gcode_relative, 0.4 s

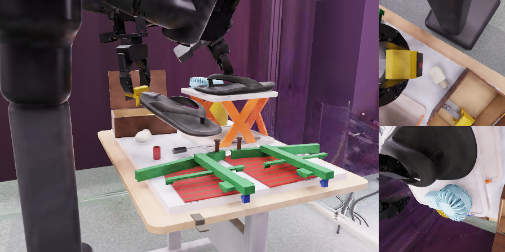R 557 62 245, 57 45 -68, -5 85 52, 33. L 250 80 187, 9 0 -100, 86 50 7, 54. Camera 0 -954 336, 37 90 -24, 92 -38 0

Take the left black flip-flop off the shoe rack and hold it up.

T1 G91 G1 X4.7 Y4.5 Z-4.5 A0.0 B0.0 C0.0 S29.9
T2 G91 G1 X0.0 Y0.0 Z0.0 A0.0 B0.0 C0.0 S13.4
